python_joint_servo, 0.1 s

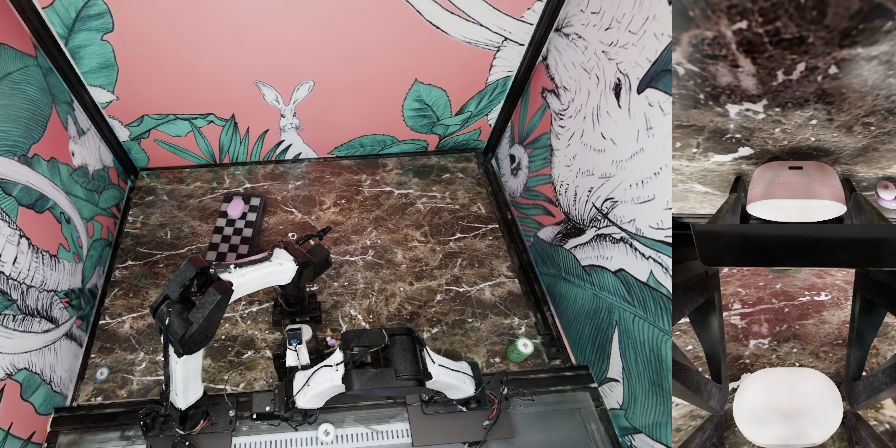R joints 90 128 69 -29 66 87, 150 63 12, 91 2 -41, 2 -100 0, 73. L joints -46 111 72 -63 13 -49, 172 61 33, -31 0 -95, 4 -100 -1, 69. Camera -166 -9 986, 56 -4 -83, -7 -100 -1
right.servo_j([1.565, 2.234, 1.209, -0.509, 1.145, 1.526])
right.gripper.move(0.073)
left.servo_j([-0.800, 1.943, 1.265, -1.099, 0.224, -0.857])
left.gripper.move(0.069)

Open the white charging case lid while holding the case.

right.servo_j([1.563, 2.232, 1.207, -0.511, 1.133, 1.520])
right.gripper.move(0.074)
left.servo_j([-0.797, 1.935, 1.263, -1.099, 0.223, -0.855])
left.gripper.move(0.068)
